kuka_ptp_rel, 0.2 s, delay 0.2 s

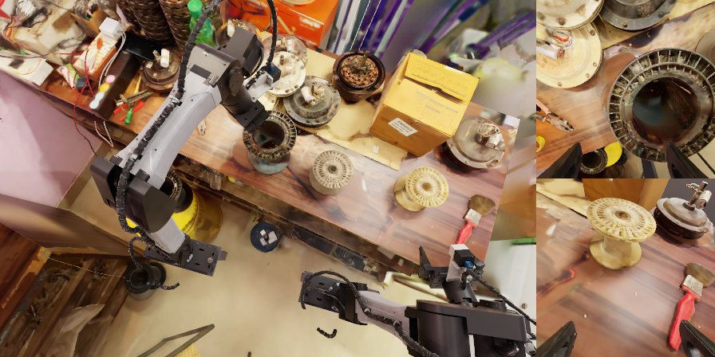R joints -81 97 46 -40 -62 -106, 185 -452 80, 87 15 -47, 28 -93 22, 93. L joints -15 103 104 -76 5 17, 371 120 208, 22 -15 -96, -54 -84 0, 75. Camera 48 -14 820, 27 7 -96, 26 -97 0

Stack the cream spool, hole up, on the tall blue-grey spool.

R: PTP_REL {A1 2.79, A2 3.17, A3 -0.14, A4 5.56, A5 -1.74, A6 5.12}
L: GRIP(74.5)
